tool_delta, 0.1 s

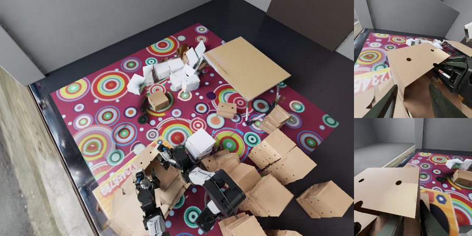R -110 954 339, -83 34 44, 48 6 87, 28. L -154 952 245, -19 28 94, 94 -22 25, 62. Camera 1260, 0 86 51, 100 0 0

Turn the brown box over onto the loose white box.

R497492498503499500499 L499506501497499500499
